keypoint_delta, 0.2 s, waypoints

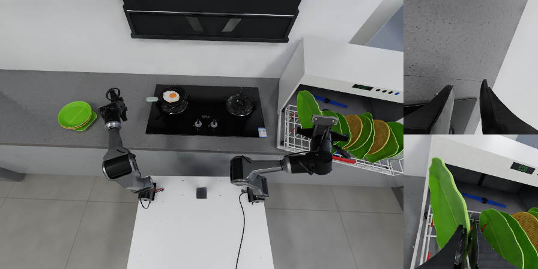R 471 548 357, 47 28 84, 87 -31 -38, 5. L -421 710 573, -23 67 70, -27 -74 62, 26. Camera 865, 1 88 48, 100 -1 0

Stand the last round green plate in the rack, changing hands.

R532521487545468485533472480 L464514499469504485480508481
